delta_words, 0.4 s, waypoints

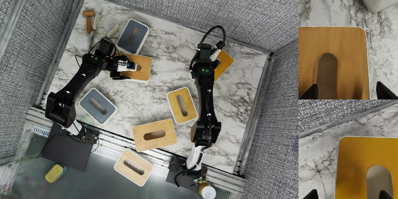R 309 1067 331, 46 73 51, 74 0 -67, 69. L -98 1070 257, 68 73 -6, -11 2 -99, 69. Camera 1199, 0 99 10, 100 0 0

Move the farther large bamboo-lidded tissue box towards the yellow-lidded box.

R right 1 down 1 cw 1 tipright 1 close 1 L right 3 up 2 near 5 tipnear 2 cw 1 tipright 1 close 1
